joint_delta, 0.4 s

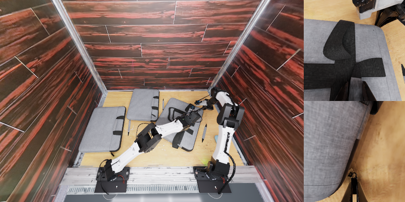R joints -17 144 124 -65 -8 -98, 489 -429 17, 12 11 -99, 98 -16 10, 9. L joints -62 148 125 -19 -19 -26, 365 -250 70, 62 -46 -64, -50 -86 12, 20. Camera -46 59 801, 63 0 -78, -1 -100 -1

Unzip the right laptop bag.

R524499501523482469491 L500503492499506510480
